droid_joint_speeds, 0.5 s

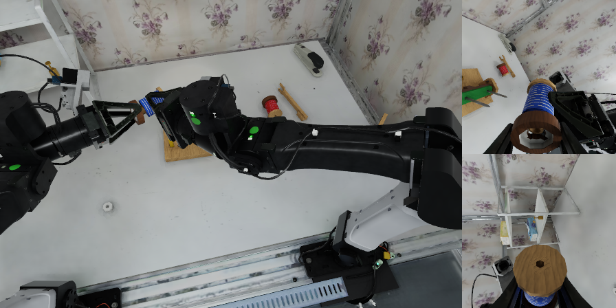R joints 56 83 59 10 19 92, 300 49 275, 78 58 -24, -16 -17 -97, 36. L joints -12 68 40 17 55 -51, 290 96 273, 37 -92 -10, -46 -27 85, 47. Camera -115 -8 712, 52 -12 -84, -21 -98 0

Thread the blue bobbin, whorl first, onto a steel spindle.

[-0.01, 0.00, 0.00, 0.00, -0.01, 0.00, 1.00, -0.01, 0.01, -0.05, 0.14, -0.02, -0.07, 0.98]
